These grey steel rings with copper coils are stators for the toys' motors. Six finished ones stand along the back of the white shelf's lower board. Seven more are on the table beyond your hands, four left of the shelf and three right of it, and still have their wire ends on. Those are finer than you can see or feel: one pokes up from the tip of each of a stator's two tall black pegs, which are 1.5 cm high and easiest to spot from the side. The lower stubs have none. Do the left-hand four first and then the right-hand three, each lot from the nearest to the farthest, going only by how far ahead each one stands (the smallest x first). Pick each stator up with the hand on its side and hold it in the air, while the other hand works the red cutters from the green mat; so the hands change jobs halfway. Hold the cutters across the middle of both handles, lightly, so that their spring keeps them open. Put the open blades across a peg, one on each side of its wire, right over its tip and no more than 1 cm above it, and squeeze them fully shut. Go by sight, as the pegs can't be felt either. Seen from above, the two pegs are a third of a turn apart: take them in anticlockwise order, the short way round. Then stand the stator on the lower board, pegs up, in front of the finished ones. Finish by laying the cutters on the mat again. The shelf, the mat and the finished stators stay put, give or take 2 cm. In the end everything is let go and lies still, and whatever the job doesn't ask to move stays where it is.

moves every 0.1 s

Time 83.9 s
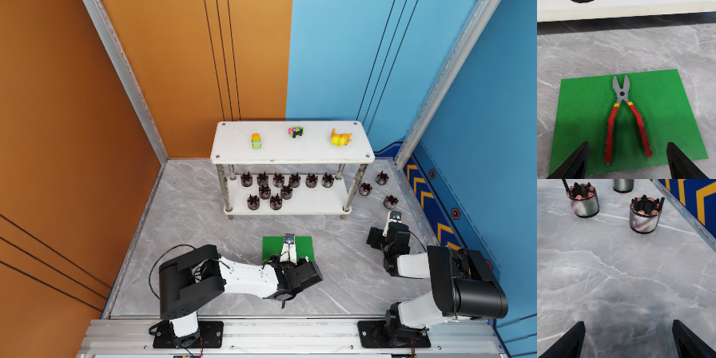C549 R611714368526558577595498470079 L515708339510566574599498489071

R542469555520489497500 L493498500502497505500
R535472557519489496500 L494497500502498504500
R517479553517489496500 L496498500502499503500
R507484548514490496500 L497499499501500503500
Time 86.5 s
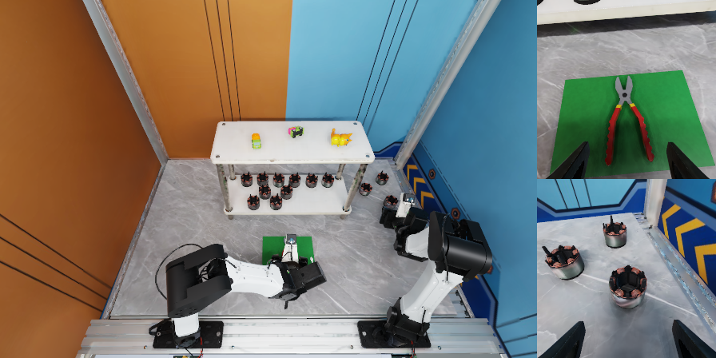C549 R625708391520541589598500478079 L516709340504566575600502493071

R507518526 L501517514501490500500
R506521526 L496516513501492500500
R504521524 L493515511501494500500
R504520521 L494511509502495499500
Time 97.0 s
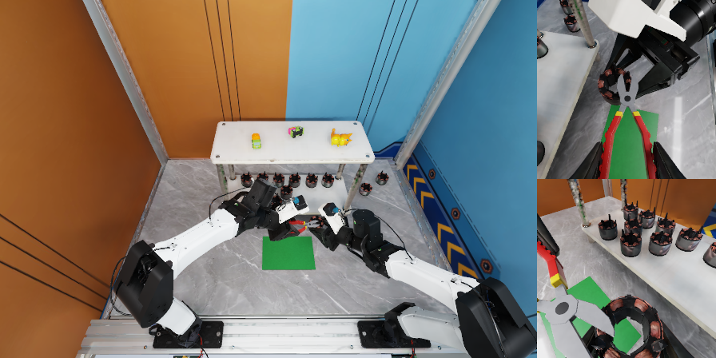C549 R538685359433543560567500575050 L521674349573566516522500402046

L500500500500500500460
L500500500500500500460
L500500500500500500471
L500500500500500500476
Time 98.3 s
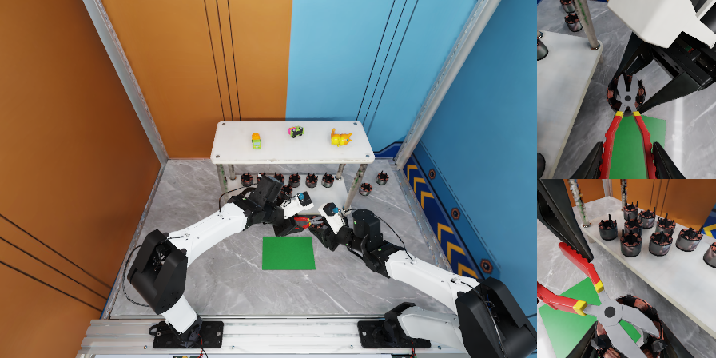C549 R538685358432543560567500575050 L525677355573567516522499402046

L508491505
L504493502
L503493503
L503493503
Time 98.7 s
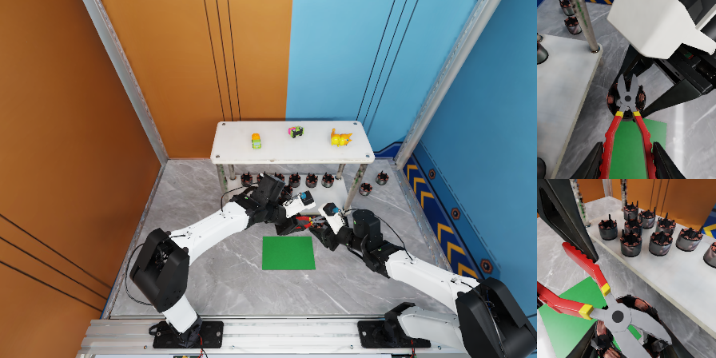C549 R538685358432543560567500575050 L526676355573567515521499402046

L503493503
L502495502
hold
L500502499
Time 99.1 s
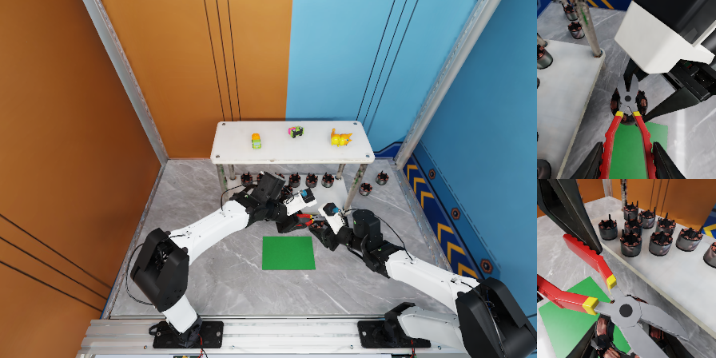C549 R538685358432543560567500575050 L527674356574566516522500402046

hold
hold
hold
hold
hold
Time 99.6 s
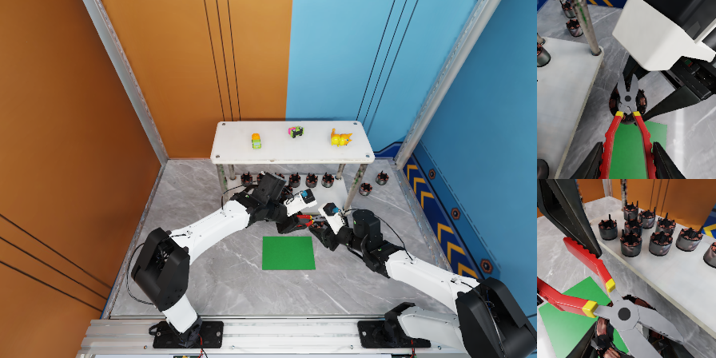C549 R538685358432543560567500575050 L527675355573566516522499402046

L500499500500500500460
L500500500500500500460
L500500500500500500472
L500501500500500500476
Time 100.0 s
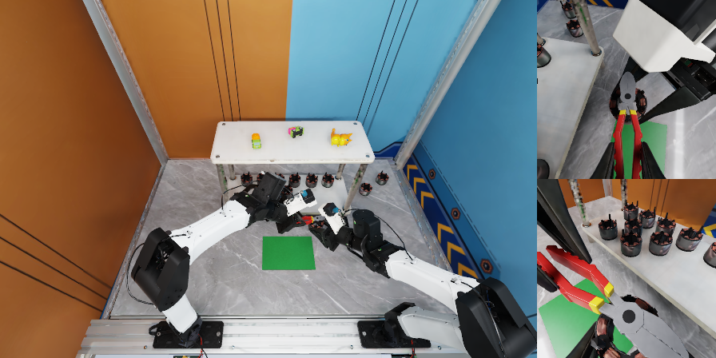C549 R538685358432543560567500575050 L527675355573566516522499402024

L500501500500500500476
L500501500500500500476
L494496498500500500521
L487491497500500500521
R500500509500502500490 L477485495500500500518
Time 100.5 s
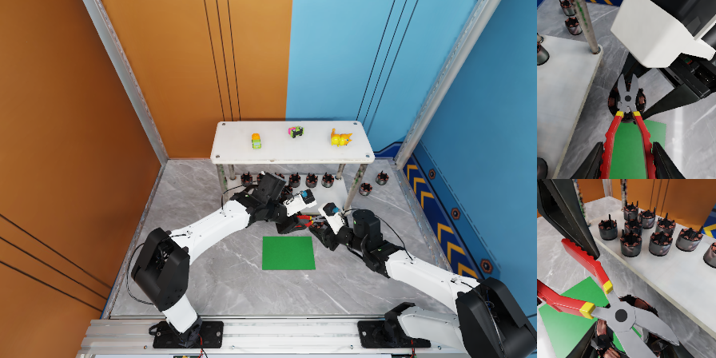C549 R538685359432543560567500575050 L526675355572567515522498402046

R501500518500505500490 L469478492
R501499533500509500490 L466474491
R504496544501514500490 L469478488502503498500
R506492560503519501490 L480489488500504499500
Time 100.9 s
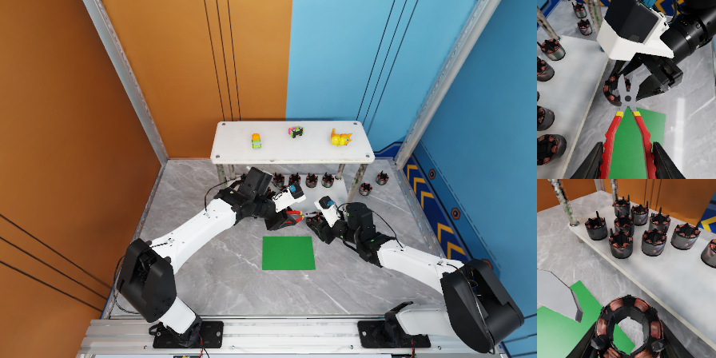C549 R536687367437546562571502571050 L518668355573566518524500403046

R508490570504522501490 L489498489499504500500
R510490577505525501490 L494502490498504500500
R511490578505526501490 L495501492499503500500
R511496570505524501490 L496500493
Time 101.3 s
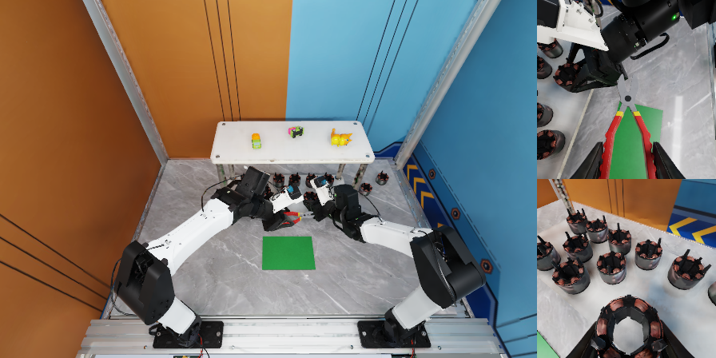C549 R536687390450546573583501555050 L516668354572567517523499403046

R511503561504522501490 L496500494
R511515542504516501490 L496499495
R509523527503512501490 L497499496
R508523516504508501490 L498499497
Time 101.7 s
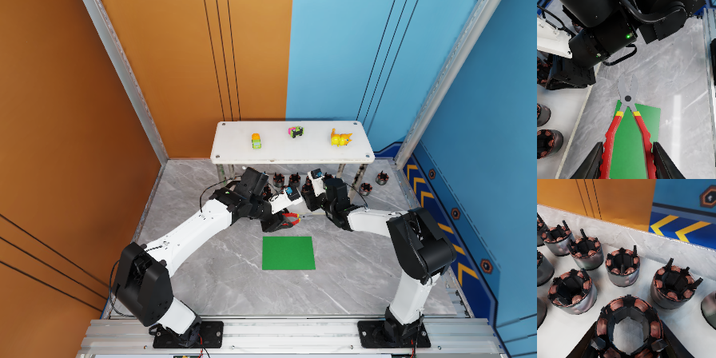C549 R537694402460547579589501545050 L516668352573567515521499402046

R506519512504506501490
R505512508505505501490
R506510506505504501490
R507506504505504501490
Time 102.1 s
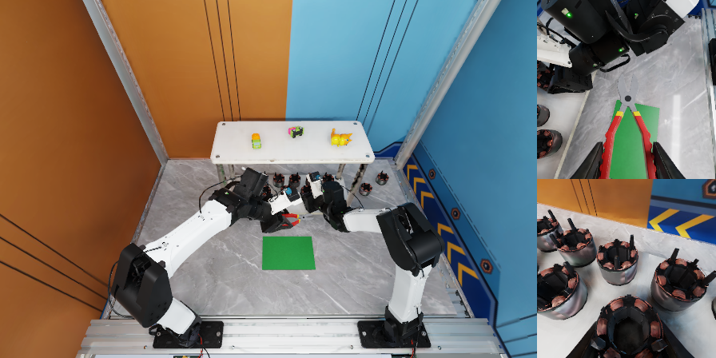C549 R536698404461545580590501544050 L515668352573567515521499402046

R507505501504504500490
R508504500502504500490
R508503499502504500490
R508504499501504500490
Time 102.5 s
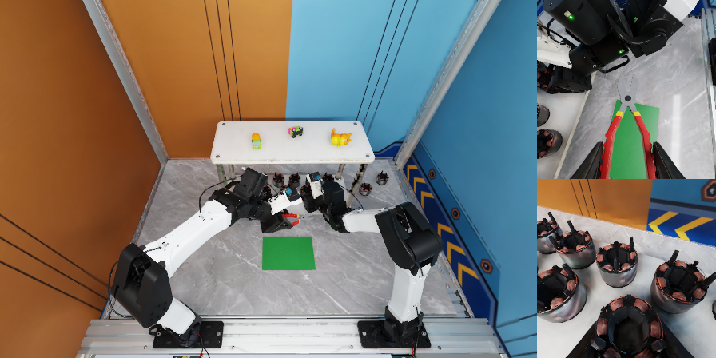C549 R536698404461544581590501543050 L515668352573567515521499402046

R508504499501504500490
R507504499501503499490
R505502500
R503502500
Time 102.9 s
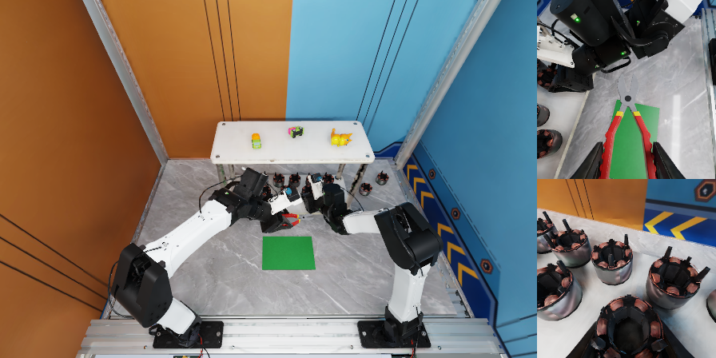C549 R537699404463543582591500541050 L515668352573567515521499402046

R502502500
R501502500
hold
R500502500
R500502499
hold
hold
R500502499
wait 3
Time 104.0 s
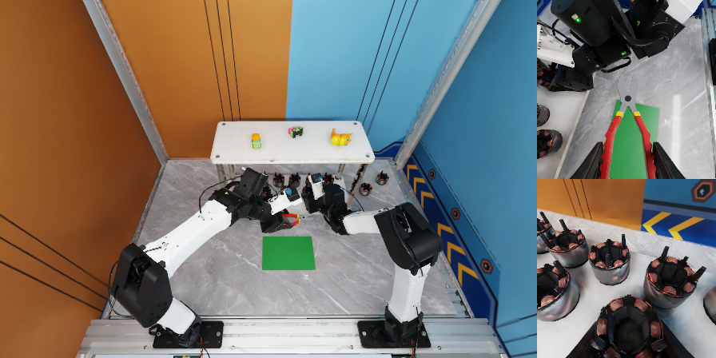C549 R538699404464543583591500540050 L515668352573567515521499402046

R500502500499500500516
R500502500499500500516
R500502499499500500515
R500504498
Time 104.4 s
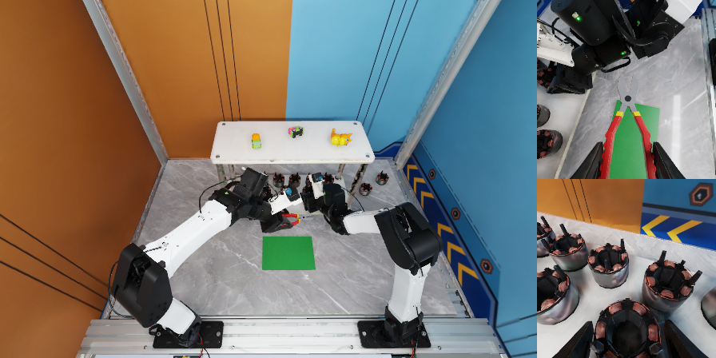C549 R538698405463541583592500540064 L515668352573567515521499402046

R499505498
R499505498
R503500490
R506495482
R512485468
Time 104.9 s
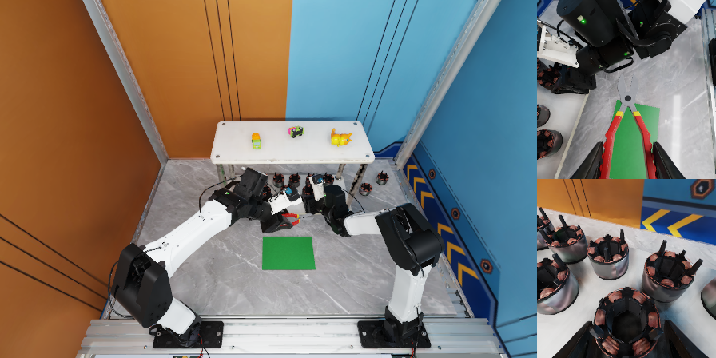C549 R539700402464544582592500540064 L515668352573567515521499402046

R516471459
R523465449502501501500
R528470441502503501500
R535483434500505500500
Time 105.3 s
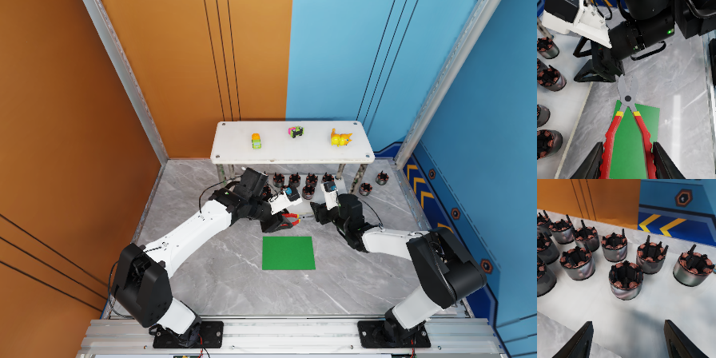C549 R547690385464541584592500539064 L515668352573567515521499402046

R538491433498507500500
R548498440498509500515
R555503447498510499515
R566514475496511499509
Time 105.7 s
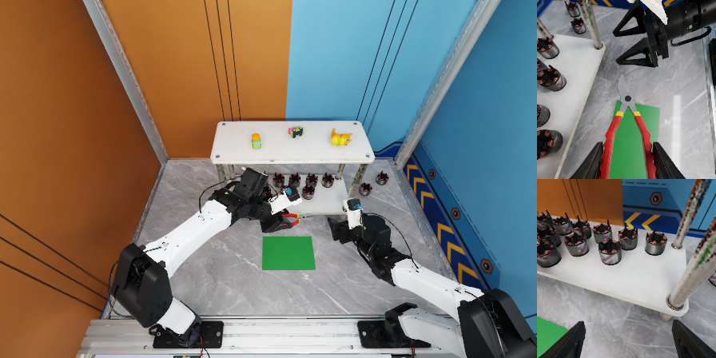C549 R563686367472538588595500530079 L515668352573567515521499402046

R569523497495510499500
R562529522495507499500
R550531533496502499500
R540520545502498500500
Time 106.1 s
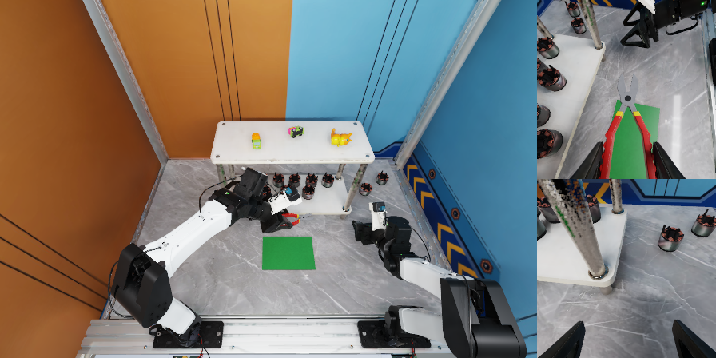C549 R588701372488552585599502513079 L515668352573567515521499402046

R538503557508497499500
R540488566514498499500
R541490566514499498500
R532497559511499498500
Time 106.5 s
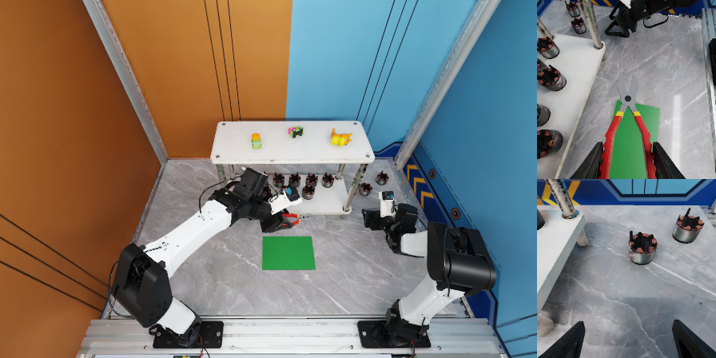C549 R603707390491549587600502509079 L515668352573567515521499402046

R523503553508499498500
R509504543507497498500
R500504536506497498500
R496500522505497499500
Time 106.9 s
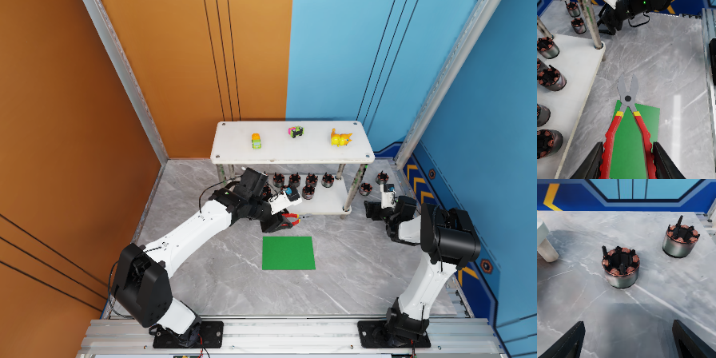C549 R609712403492546588600501508079 L515668352573567515521499402046

R495495513504497499500
R495491508504498499500
R496490507504498499500
R496491506503498499500
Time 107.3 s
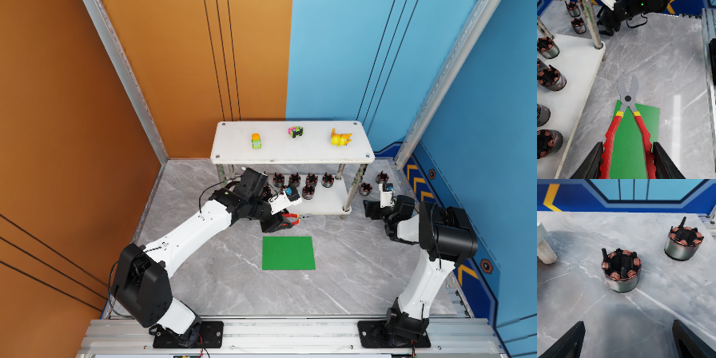C549 R608712404492545589600501509079 L515668352573567515521499402046

R496492506503498499500
R496493505502498499500
R497495503
R498497501
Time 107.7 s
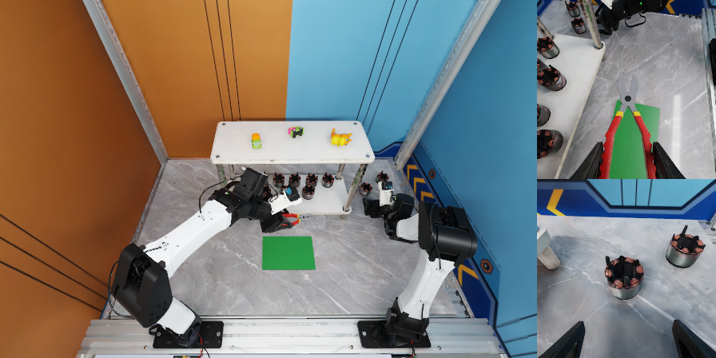C549 R608710405491544590600500510079 L515668352573567515521499402046

R499498500
hold
hold
R499501507
R498504514
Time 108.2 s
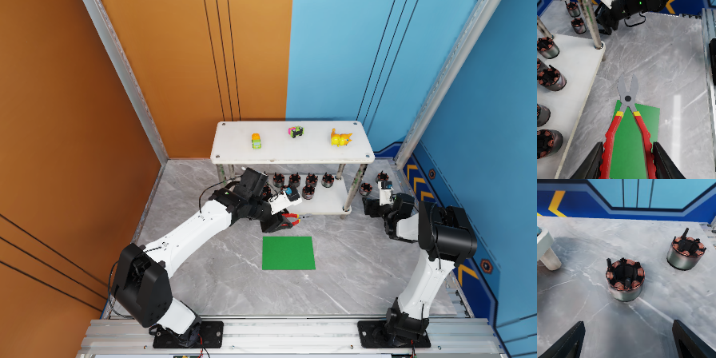C549 R607709407491542590599499511079 L515668352573567515521499402046

R497509523
R496519526
R497523524496502501500
R499522523496503501500
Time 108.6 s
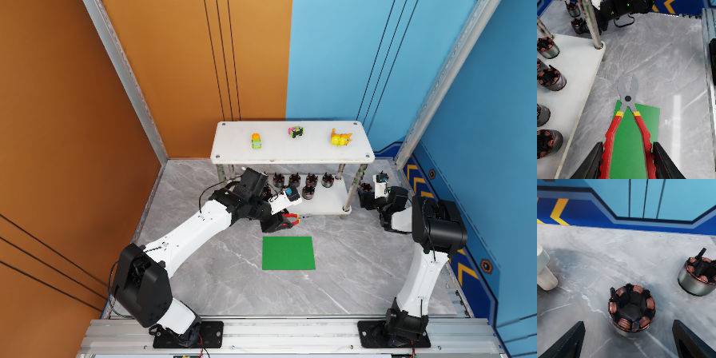C549 R605710416488540591599498514079 L515668352573567515521499402046

R501521520496503502500
R502521518495503502500
R503520509495504502500
R503518501494504502500
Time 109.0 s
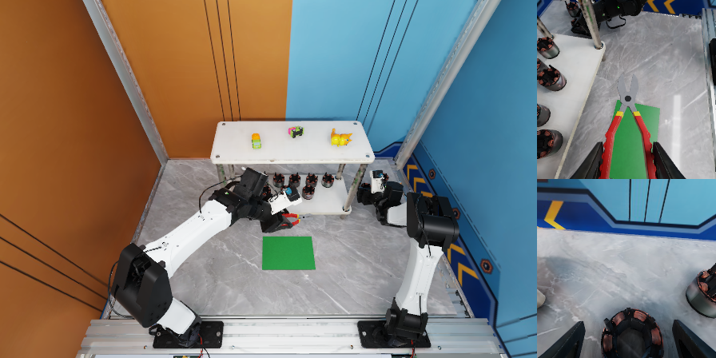C549 R604711423488539591599498514079 L515668352573567515521499402046

R503517496494503502500
R503516496495503501500
R504515496495503501500
R504514496496503501500
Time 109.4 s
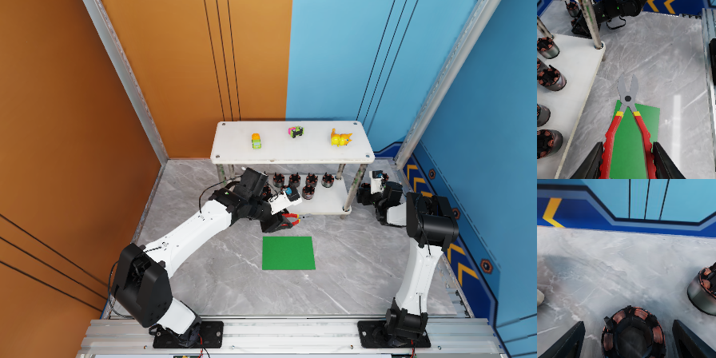C549 R604713422488540591599499513079 L515668352573567515521499402046

R503513496496503501500
R503510497497502501500
R502506498
R500503499
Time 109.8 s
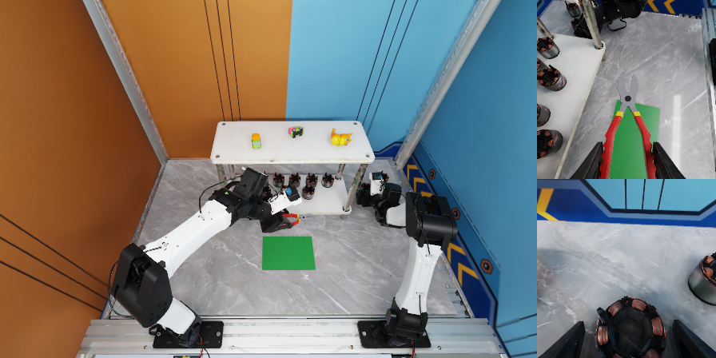C549 R605715422490543590599500511079 L515668352573567515521499402046

hold
hold
hold
R500500500500500500460
R500500500500500500460
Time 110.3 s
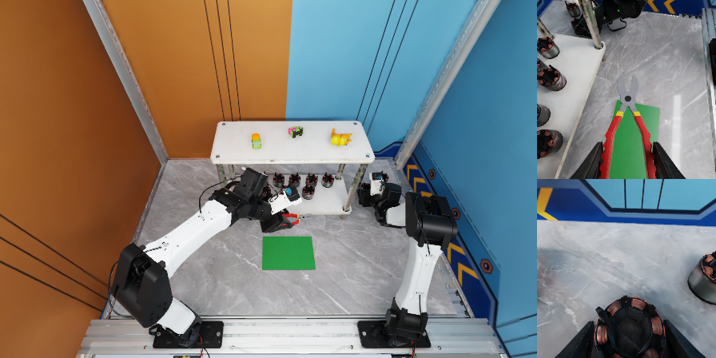C549 R605715422490543590599500511055 L515668352573567515521499402046

R500500500500500500460
R500500500500500500460
R500500500500500500460
R500500500500500500460
